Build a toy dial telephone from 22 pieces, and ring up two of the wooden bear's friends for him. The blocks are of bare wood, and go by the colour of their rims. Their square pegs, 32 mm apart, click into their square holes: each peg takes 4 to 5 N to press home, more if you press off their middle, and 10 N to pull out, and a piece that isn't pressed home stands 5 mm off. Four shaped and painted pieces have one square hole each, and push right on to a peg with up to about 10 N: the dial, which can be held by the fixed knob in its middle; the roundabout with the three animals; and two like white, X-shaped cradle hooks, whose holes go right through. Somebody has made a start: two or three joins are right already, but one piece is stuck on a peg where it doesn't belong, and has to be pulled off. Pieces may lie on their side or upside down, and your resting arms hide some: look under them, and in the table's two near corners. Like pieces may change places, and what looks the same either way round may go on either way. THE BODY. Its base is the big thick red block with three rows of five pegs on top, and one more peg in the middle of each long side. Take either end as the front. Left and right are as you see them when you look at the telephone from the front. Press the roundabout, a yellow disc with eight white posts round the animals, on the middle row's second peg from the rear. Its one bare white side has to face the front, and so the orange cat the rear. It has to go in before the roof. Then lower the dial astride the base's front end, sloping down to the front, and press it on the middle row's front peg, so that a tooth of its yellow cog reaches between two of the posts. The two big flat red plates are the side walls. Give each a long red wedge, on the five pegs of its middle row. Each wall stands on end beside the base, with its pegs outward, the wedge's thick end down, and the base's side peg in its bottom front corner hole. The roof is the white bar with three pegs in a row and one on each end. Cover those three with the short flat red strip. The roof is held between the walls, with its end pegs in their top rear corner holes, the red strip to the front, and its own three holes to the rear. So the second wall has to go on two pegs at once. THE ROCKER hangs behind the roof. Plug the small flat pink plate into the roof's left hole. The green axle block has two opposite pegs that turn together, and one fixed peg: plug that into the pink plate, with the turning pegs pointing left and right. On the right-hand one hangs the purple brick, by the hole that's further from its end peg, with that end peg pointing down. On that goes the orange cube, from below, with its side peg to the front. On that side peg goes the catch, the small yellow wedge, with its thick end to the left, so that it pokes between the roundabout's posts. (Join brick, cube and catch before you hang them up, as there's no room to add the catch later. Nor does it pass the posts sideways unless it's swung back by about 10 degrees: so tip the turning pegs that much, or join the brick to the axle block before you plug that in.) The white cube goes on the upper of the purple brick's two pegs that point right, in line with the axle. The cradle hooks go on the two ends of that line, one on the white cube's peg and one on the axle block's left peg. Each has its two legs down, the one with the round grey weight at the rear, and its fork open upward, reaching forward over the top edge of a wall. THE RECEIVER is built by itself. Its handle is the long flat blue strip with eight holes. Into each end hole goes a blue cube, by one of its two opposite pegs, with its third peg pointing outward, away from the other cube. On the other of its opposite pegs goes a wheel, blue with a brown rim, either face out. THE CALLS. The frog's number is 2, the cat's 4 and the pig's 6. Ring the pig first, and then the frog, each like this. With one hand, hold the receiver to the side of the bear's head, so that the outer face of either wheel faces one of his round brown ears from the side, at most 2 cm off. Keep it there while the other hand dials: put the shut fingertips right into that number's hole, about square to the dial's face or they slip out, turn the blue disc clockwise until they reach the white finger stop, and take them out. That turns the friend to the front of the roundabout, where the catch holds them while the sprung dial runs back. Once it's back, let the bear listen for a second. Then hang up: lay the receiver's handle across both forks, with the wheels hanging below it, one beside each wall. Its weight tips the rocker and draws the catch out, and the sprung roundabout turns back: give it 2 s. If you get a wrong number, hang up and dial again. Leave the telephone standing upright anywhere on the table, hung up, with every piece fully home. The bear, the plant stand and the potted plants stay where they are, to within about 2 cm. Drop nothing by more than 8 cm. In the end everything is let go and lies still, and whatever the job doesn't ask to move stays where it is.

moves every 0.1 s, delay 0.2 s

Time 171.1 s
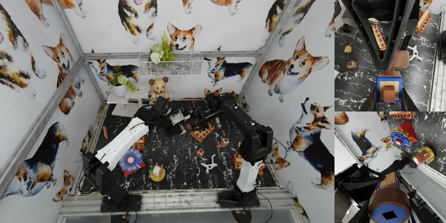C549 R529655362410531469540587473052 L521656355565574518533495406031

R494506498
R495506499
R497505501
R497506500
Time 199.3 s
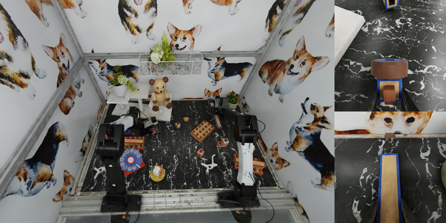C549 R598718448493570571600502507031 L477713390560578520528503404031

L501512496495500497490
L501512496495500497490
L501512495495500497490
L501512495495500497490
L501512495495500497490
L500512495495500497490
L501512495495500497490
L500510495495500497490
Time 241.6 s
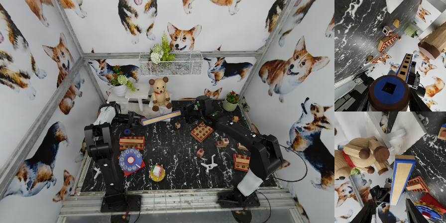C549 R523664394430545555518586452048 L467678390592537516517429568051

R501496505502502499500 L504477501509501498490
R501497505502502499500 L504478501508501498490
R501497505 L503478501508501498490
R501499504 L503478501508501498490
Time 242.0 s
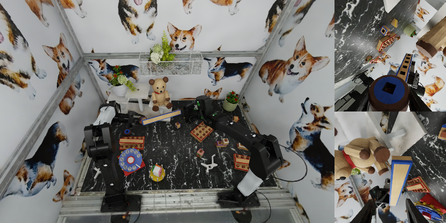C549 R523664394430545555517586452048 L467677390592536516516428568051

R501499504 L503478501508501498490
R501499504 L503479500508501498490
R501499503 L503479500508501498490
R500499503 L503480500508500498490
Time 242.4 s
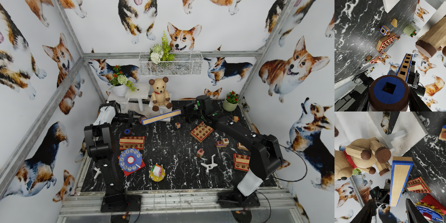C549 R523664394430545556517586452048 L467676390592536517516428567051

R500499503 L503482500507501498490
R501499503 L503483500507500499490
R501499503 L502486500506501499490
R501499503 L502486500506501499490
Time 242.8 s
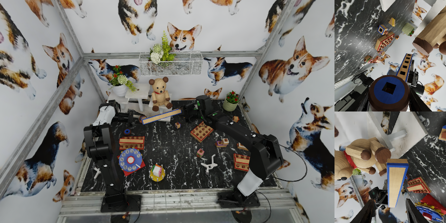C549 R523664395430545556517586452048 L467675391592535517516426566051

R501499503 L502487500506500499490
R501499503 L502487500506500499490
R500499503 L502487500506500499490
R500499502 L502487499505501499490
L502488498504501499490
L502488499505501499490
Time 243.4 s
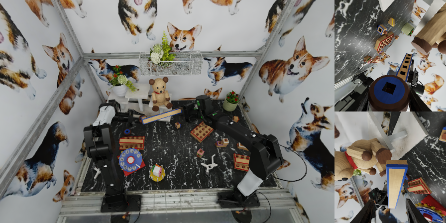C549 R523664395431545557517586452048 L467674391592535518516426565051

L502488499505501499490
L502488500505500499490
L502488500505500499490
L502488500505500499490
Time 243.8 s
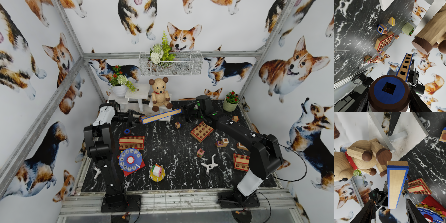C549 R523664395431545557517586452048 L467674390592535517516426566051

L502488500505501499490
L502488499505501499490
L502489499505501499490
L501489500505501499490
L502489500505501499490
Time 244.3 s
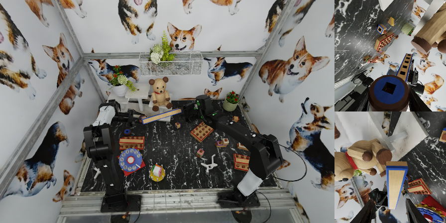C549 R523664395431545557517586453048 L467674391592535517516426565051

L502490500505500499490
L501490500505500499490
L501490500504500499490
L501492499503501499490
L501493499
L501493499503500499490
L501493500503500499490
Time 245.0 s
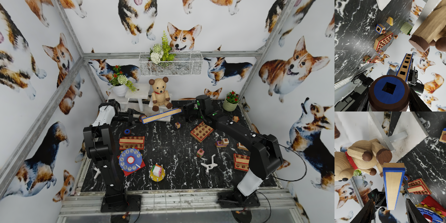C549 R523664395431545557517586453048 L467673391592535518516425564051

L501493500503500499490
L501493500503500499490
L501493499503500499490
L501493499503500499490
L501493499
L501494499
L501494499
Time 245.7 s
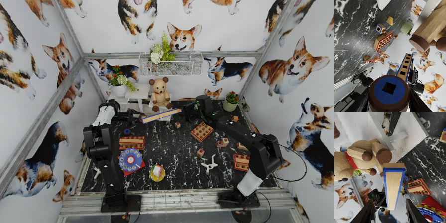C549 R523664395431545557517586453048 L467673391592534518516425564051

L501493499
L501493499
L501494499
L501494499
L501494499
L501494499
L501494499
L501494498
L501496498
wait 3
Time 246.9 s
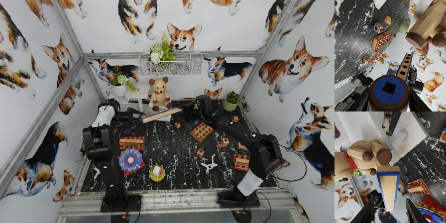C549 R523664395431545557517586453048 L468671390592533519515423562051

hold
hold
hold
hold
hold
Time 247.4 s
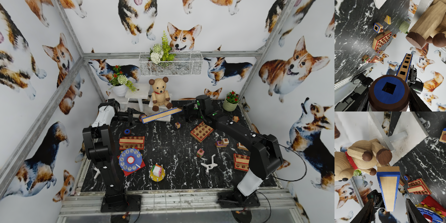C549 R523664395431545557517586453048 L468671390592533519515423562051

R496502505
R491504509501500501500
R488506511
R488507510
R491503508
R493500508
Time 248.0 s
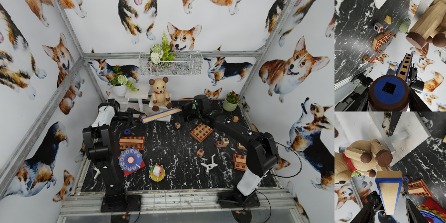C549 R520666398431545557518586453048 L468671390592533519515423562051

R493499507
R493500506
R493503505
R494504505499500501500
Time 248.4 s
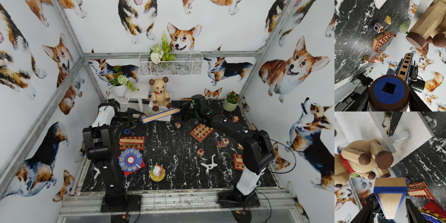C549 R518667400431545557518587454048 L468671390592533519515423562051

R496503505
R497501504
R498500501
hold
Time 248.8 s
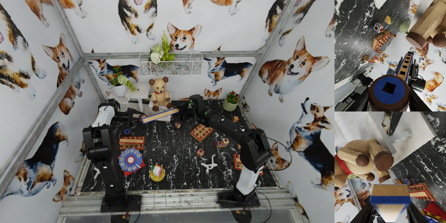C549 R516668401431545557518587454048 L468671390592533519515423562051

hold
hold
R499499501499500501460
R499500501499500501460
R499500501499500501471
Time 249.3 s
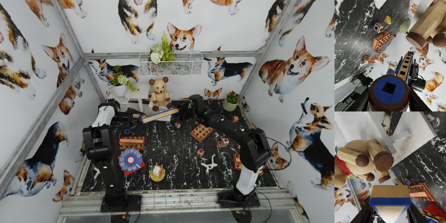C549 R516668401431545557518587454039 L468671390592533519515423562051

R500500500499500501471
R499500500499500501470
hold
hold
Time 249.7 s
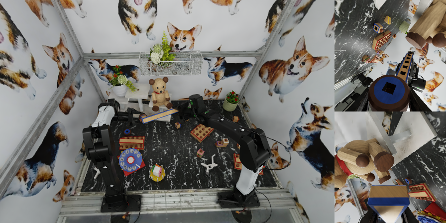C549 R516668401431545557518587454031 L468671390592533519515423562051

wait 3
L500500500500501500518
L500500500500501500518
L500500500500501500516
R501498500 L499502502
R501495499 L499503503
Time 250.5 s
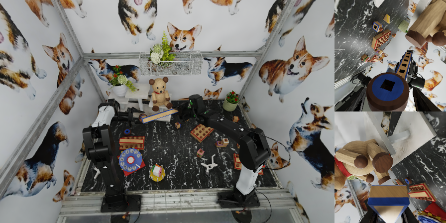C549 R516669402431545556518586453031 L468671390593532519514423562067

R501495499 L498503503
R501495499 L498503503
R501495499 L498503503
R501495499 L495502503
R501495499 L491501503
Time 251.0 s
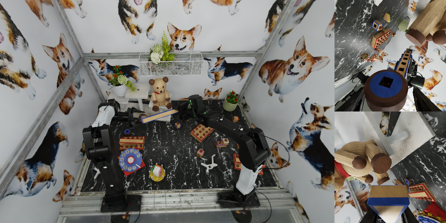C549 R516669402431546556518586452031 L468670390593532518514423562067

R501495499 L485499501
R501495499 L481500500
R512496503503500497490 L483505494501501504500
R524497505505499493490 L488509488503502506500
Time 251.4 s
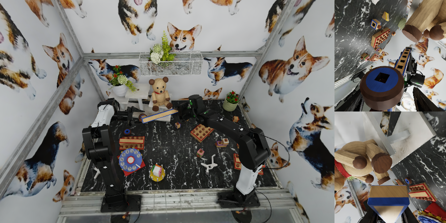C549 R515669402431545556517586452031 L468668389593532518515422560067

R536498506507498489490 L502516483505504507489
R547496507508498487490 L513520480506505509489
R550494505509497486490 L519520480509506511493
R535497499507496489490 L514514489509505510500
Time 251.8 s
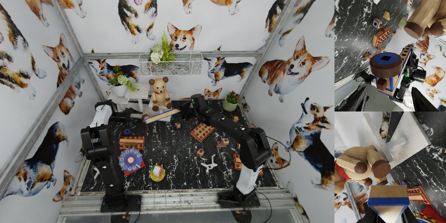C549 R521670404434548558523586455031 L466669386593532517516421558060

R533501494506495488490 L513517493511504510493
R535506490505494485490 L513523495511503511493
R540508488504493484490 L515528492511503512500
R546508485505494481490 L517529495515505513500
